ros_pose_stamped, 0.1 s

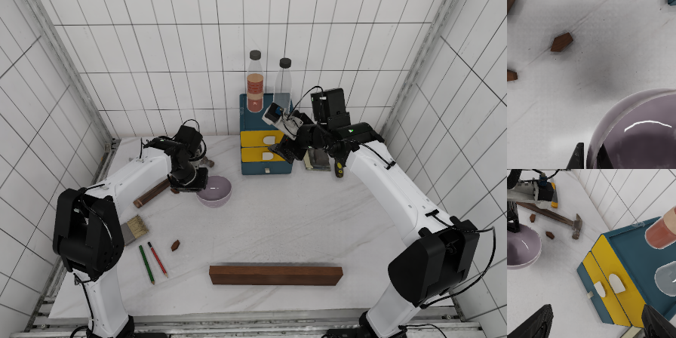R 439 -90 303, 59 59 -55, 80 -46 37, 75. L 414 151 111, 26 -12 -96, -11 -99 10, 9. Camera -93 -14 805, 64 -1 -77, -2 -100 0
right_pose: {position: {x: 0.4387, y: -0.0904, z: 0.3032}, orientation: {x: -0.716, y: -0.514, z: -0.467, w: 0.074}}
right_gripper: {position: 0.0750}
left_pose: {position: {x: 0.4135, y: 0.1515, z: 0.1112}, orientation: {x: 0.988, y: -0.050, z: 0.135, w: 0.056}}
left_gripper: {position: 0.0087}

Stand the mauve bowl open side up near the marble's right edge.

right_pose: {position: {x: 0.3550, y: -0.0651, z: 0.2333}, orientation: {x: -0.633, y: -0.696, z: -0.321, w: 0.111}}
right_gripper: {position: 0.0738}
left_pose: {position: {x: 0.3898, y: 0.0752, z: 0.1467}, orientation: {x: 0.938, y: -0.269, z: 0.178, w: 0.125}}
left_gripper: {position: 0.0000}
